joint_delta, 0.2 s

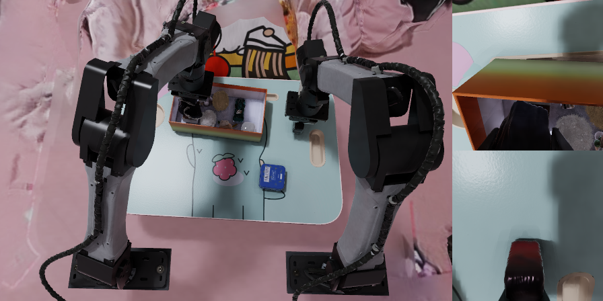R joints 7 127 76 -40 0 15, 376 -182 33, 0 0 -100, -13 -99 0, 18. L joints -19 135 100 -56 -7 -13, 420 106 67, 2 12 -99, -11 -99 -12, 45. Camera 57 3 819, 28 1 -96, 2 -100 0

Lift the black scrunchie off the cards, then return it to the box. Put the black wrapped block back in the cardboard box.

R501464530435500501488 L527435541392501529489
